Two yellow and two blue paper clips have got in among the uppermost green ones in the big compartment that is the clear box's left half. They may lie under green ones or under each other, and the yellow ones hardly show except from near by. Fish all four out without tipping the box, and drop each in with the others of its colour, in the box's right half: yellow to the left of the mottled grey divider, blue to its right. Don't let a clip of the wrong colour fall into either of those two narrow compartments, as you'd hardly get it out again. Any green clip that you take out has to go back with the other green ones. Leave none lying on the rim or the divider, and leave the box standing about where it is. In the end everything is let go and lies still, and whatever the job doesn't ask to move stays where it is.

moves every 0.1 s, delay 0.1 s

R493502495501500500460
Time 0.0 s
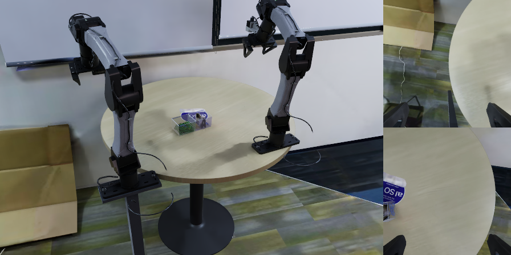C532 R565632608482589542591500540092 L407631535483589543592498540092

R486505491502500500460
R476510485500499501460
R472510481501500502466
R470510480501501502475
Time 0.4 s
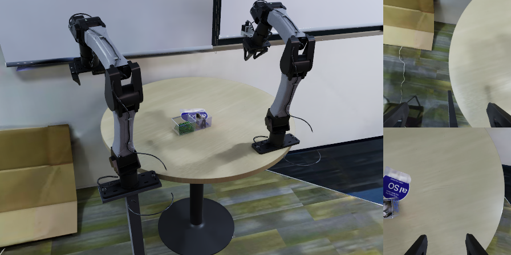C532 R558637604479590538589502545028 L407631535483589543592498540092

R482505487501503502492
R482505489501503502500
R479508488501503502500
R471513482499501501500
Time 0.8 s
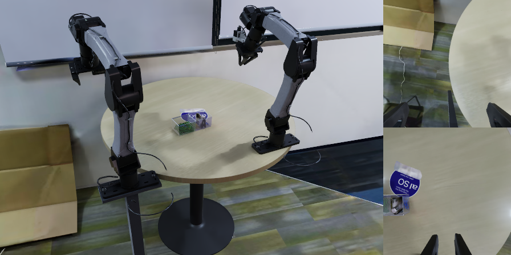C532 R549642599478591534588504547020 L407631535483589543592498540092

R476509485
R479510489500503500500
R478515490498503498500
R473522488496502496500
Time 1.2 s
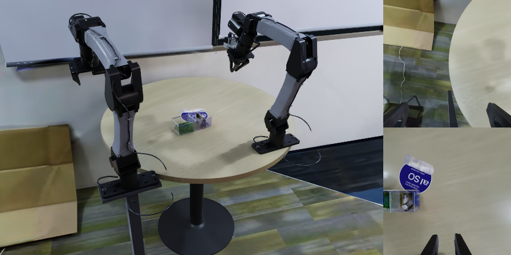C532 R540646593477592531587505549020 L407631535483589543592498540092

R477521492496502495500
R477521491497503495500
R476520489499504496500
R471521484500503497500
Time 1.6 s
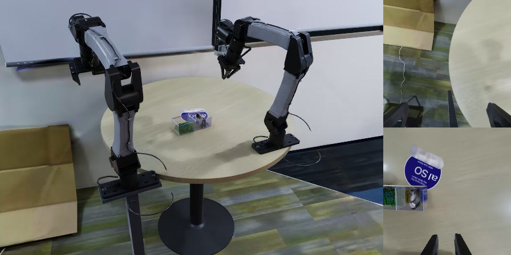C532 R531653588480595525586504552020 L407631535483589543592498540092

R477518489500504497500
R475515490501505498500
R472512490503506499500
R466513486503505499500
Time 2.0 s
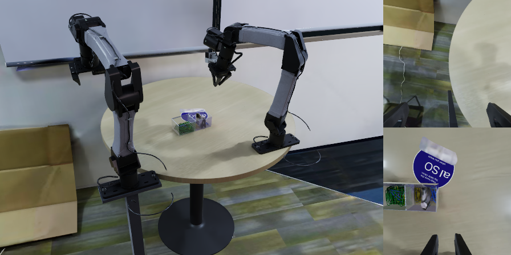C532 R521658582482596524585503552020 L407631535483589543592498540092

R472510490503505500500
R473510492504507500500
R471510491505508500500
R466512487505508500500
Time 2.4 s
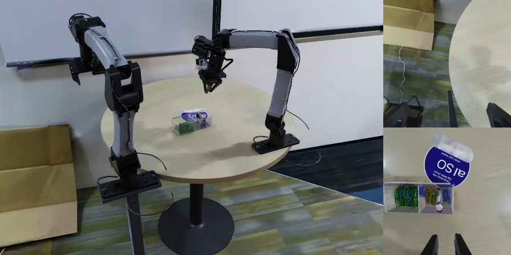C532 R512664576484596524586501551020 L407631535483589543592498540092

R470509491504507500500
R471508492505508501500
R471509491505509501500
R468512488506508501500
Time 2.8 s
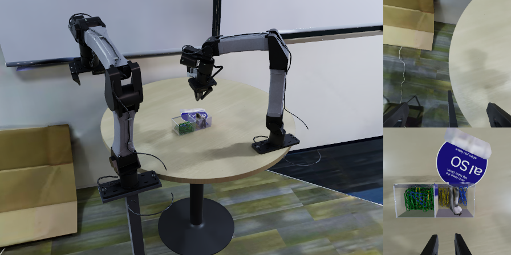C532 R503669570487596526588500547020 L407631535483589543592498540092

R473512489505507500500
R479513494504507499500
R484511499504507498500
R486512500503505498500
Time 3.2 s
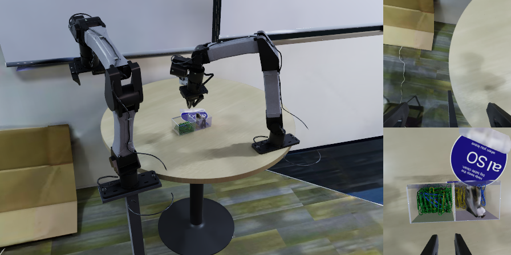C532 R495675565489596527590498544020 L407631535483589543592498540092

R489511499503504497500
R491509499503503498500
R492506500503503498500
R494504500503502498500
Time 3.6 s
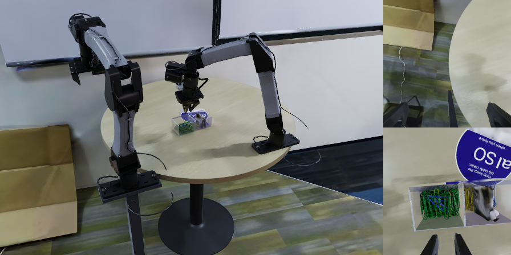C532 R492680563492596527591496542020 L407631535483589543592498540092

R495501502503502498500
R496500503504501499500
R500501504504501498500
R503503503503501497500
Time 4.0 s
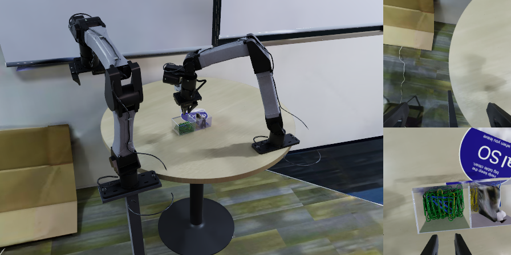C532 R491680563492596527591496542020 L407631535483589543592498540092

R506505503503501495500
R506505503503501495500
R506505503503501495500
R505504503503501496500
R505504503503501496500
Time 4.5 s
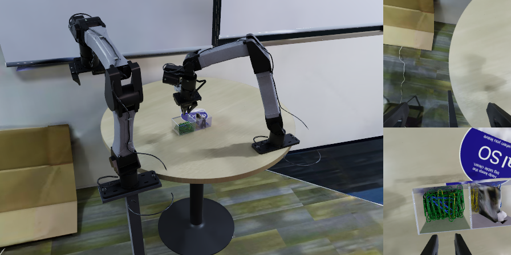C532 R491681563492596527591496541020 L407631535483589543592498540092

R505504503503501496500
R505504503503501496500
R505504503503501496500
R505504503503501496500
R505503502503501497500
R504501501502500497500
R504500501
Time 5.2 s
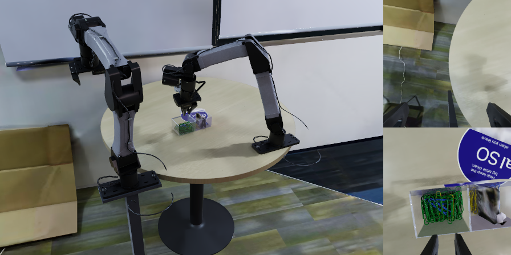C532 R491682564493595529591494541020 L407631535483589543592498540092

R504500501
R504500500
R504500500
R504500500
R504500500
R504500500
R504500500
R504500500
R503500500
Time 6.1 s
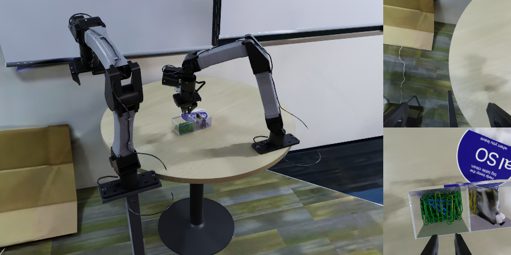C532 R491682564494595530591493541020 L407631535483589543592498540092

R502500500
hold
hold
hold
hold
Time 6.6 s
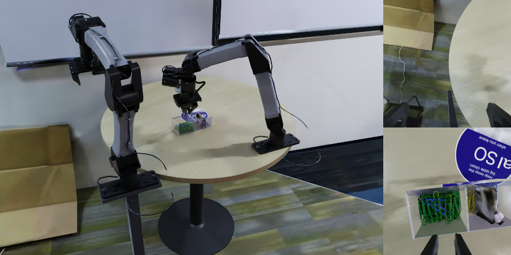C532 R492682564495595530591492541020 L407631535483589543592498540092

hold
hold
hold
hold
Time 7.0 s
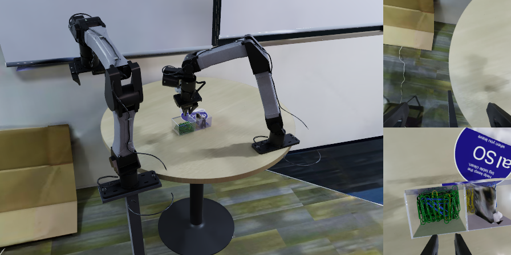C532 R492682564496595530591491541020 L407631535483589543592498540092

R497501502497498502500
R495504505493497503500
R489508508490494506500
R482511510488492509500
R480516508489491510500
R482520503491491508500
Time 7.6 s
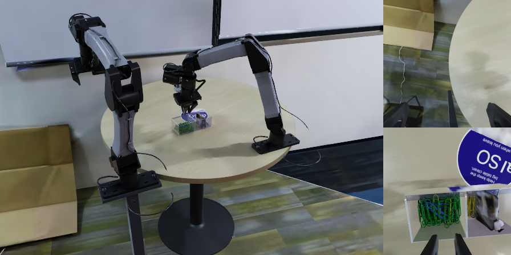C532 R490683567491597523589498545020 L407631535483589543592498540092

R486521499493492506500
R488519497496493504500
R491516497498495503500
R493515498499496502500
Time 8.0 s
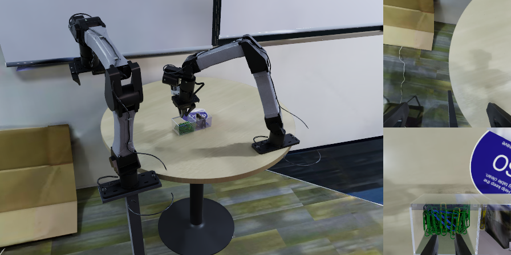C532 R488687567488597520586500550020 L407631535483589543592498540092

R494516497500496501500
R495515498500496501500
R496515499500497500500
R497512499500500501500
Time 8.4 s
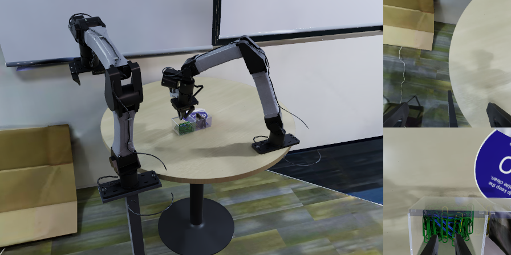C532 R487690568489597520586499552020 L407631535483589543592498540092

R497510499500502502500
R497508499500502503500
R497507499499502502500
R498506499
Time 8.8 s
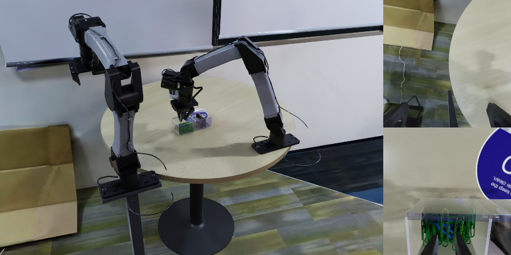C532 R487692567489597520586499551020 L407631535483589543592498540092

R497505499
R497505499
R497504499
R497504499
R497504499
R497504499500501503500
R497504499
R497504499
R497504499
R498504499
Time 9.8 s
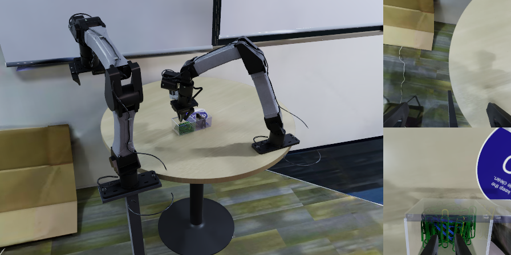C532 R487692567489597520586499551020 L407631535483589543592498540092

R498503499
R498502499
R498502499
R498502499
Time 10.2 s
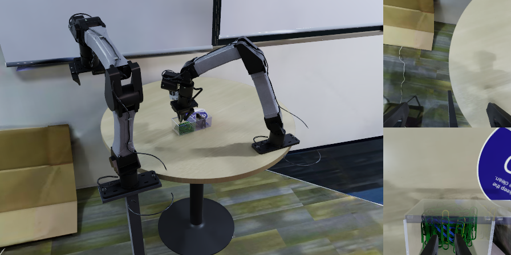C532 R487693567489597520586499551020 L407631535483589543592498540092

hold
hold
hold
hold
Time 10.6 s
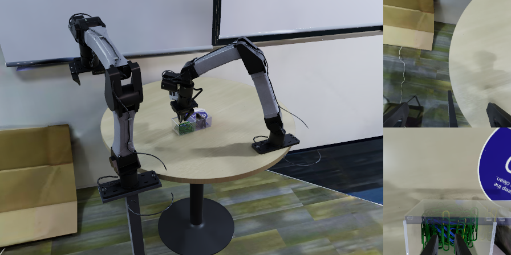C532 R487693567489597520586500551020 L407631535483589543592498540092

hold
hold
hold
hold
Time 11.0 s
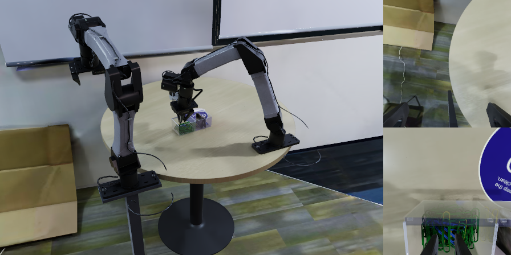C532 R487693567488597520586500550020 L407631535483589543592498540092

hold
R499502500
R498505500
R499509500499500498500
R500513500499500497500
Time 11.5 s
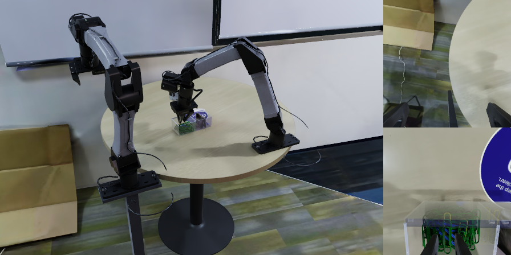C532 R486694567487597521586500550020 L407631535483589543592498540092

R502517499499500495500
R502519499499500495500
R503518499499500495500
R503517499499500495500
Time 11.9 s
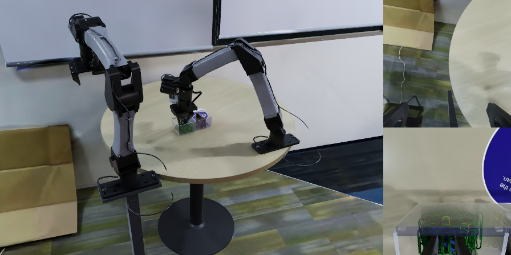C532 R487698567491598520586498550020 L407631535483589543592498540092

R502512500499500496480
R502510500499500497480
R503510500499500497492
R503508500499500497492
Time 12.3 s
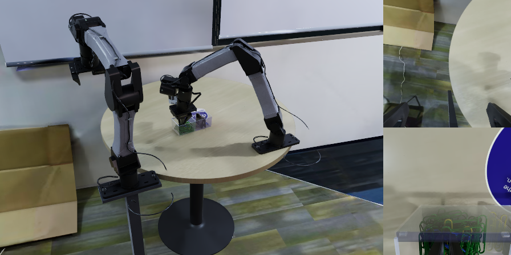C532 R486698567490597520586498550008 L407631535483589543592498540092

R503508500499500497492
R503507500499500497492
R502497500499500500492
R500487501500500503492
R498481497498500505492
R497474494496499508492
R495472496494500512492
R494472500492502516492
R490478499490501518492
R486483498489501520492
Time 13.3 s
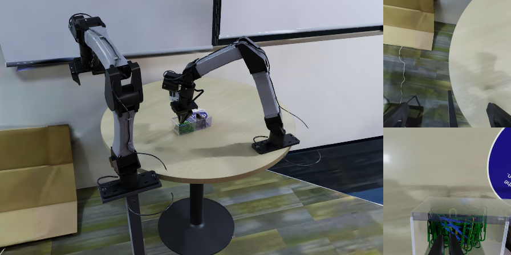C532 R486693566481597515586509550008 L407631535483589543592498540092

R483486496489500520492
R481486494490498519492
R483494496491499514492
R487504498493499508492
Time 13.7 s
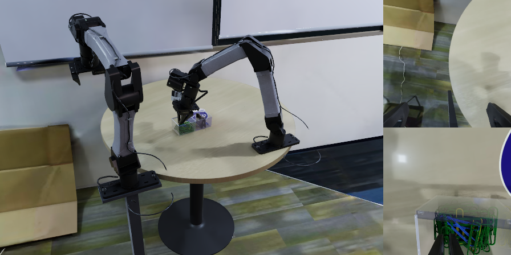C532 R484694564470595507585523548008 L407631535483589543592498540092

R491502500495499505514
R493501501496500504506
R495501502497500503500
R496502502497500502500
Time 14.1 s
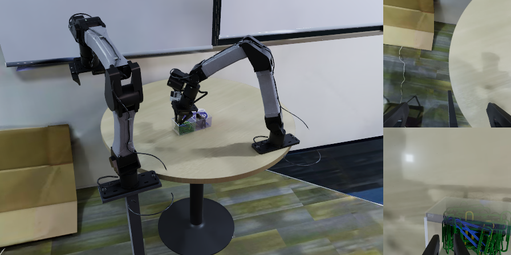C532 R482694564467594505583527548014 L407631535483589543592498540092

R497502502497500501500
R498501503497500501500
R498502503497500501500
R496488503498500505500
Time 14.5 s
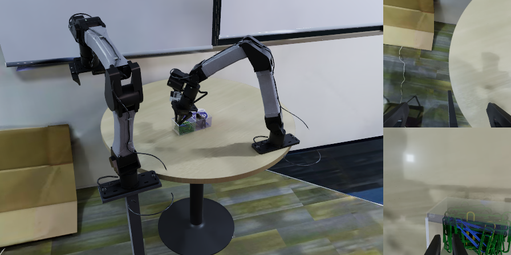C532 R482694564467594505583527548014 L407631535483589543592498540092

R495474503499500509500
R501468500502500507500
R507462497504499506500
R506456498507500504500
R508456499508502501500
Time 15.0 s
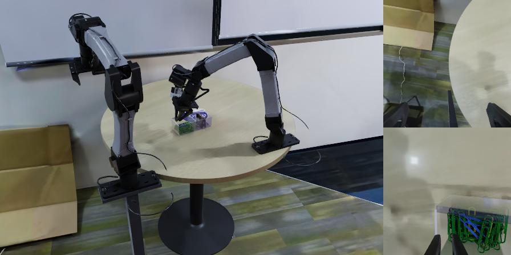C532 R483687563462592507582530549014 L407631535483589543592498540092

R513474497510502491500
R515486499510503486500
R515492501509503487500
R518496503509503486500
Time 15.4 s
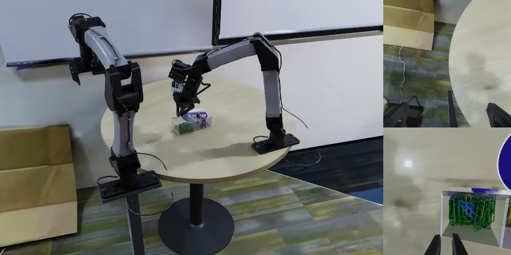C532 R485681561469594515584520551014 L407631535483589543592498540092

R519497503509502485500
R517495503509502486500
R515493503508501488500
R514493504507501489500
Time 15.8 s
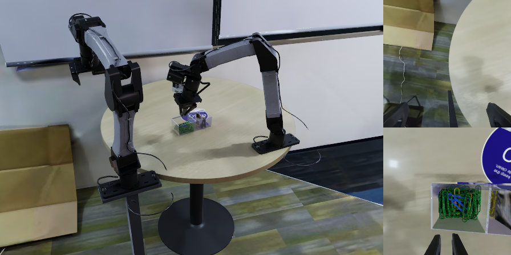C532 R489680560479595522586507551014 L407631535483589543592498540092

R510499504506501492500
R506503504504501494500
R503506504503501496500
R503506505503501497500
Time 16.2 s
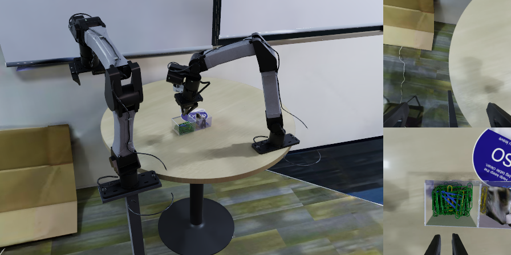C532 R490680560483595525586502551014 L407631535483589543592498540092

R503505504502500497500
R503505504502500497500
R503505503501500497500
R503504503501500497500
R503504503501500497500
R503504503501500497500
R503504503501500497500
R504505503501500497500
R503504503501500497500
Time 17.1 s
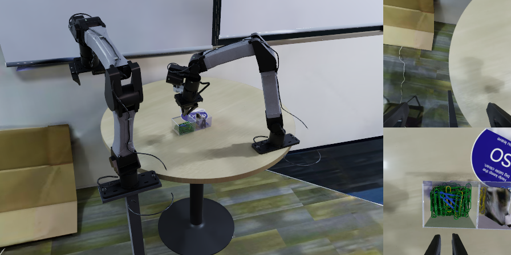C532 R490681561484595526586501551014 L407631535483589543592498540092

R502503503
R502502502
R502501502
R501500502
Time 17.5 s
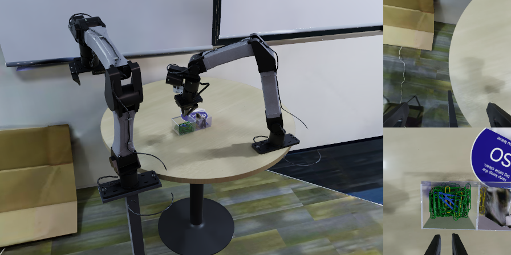C532 R491682561484595526586500551014 L407631535483589543592498540092

R501500502
R501501502
R502501502
R501500502
R501500502
R501500502
R501500502
R501502504499497499500
R501503505497494498500
R499503504496487498500
R497504505495483498500
R495505504495478499500
R494505502495475499500
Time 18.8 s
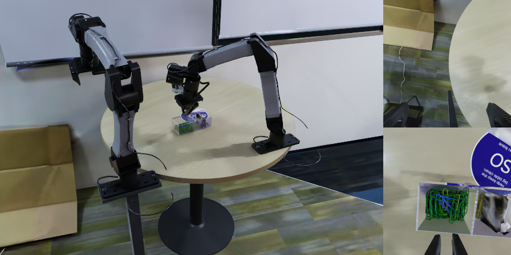C532 R491682563485596524579498561014 L407631535483589543592498540092

R492506502495473500500
R491505502496472501500
R490506502496472501500
R490506501496471502500
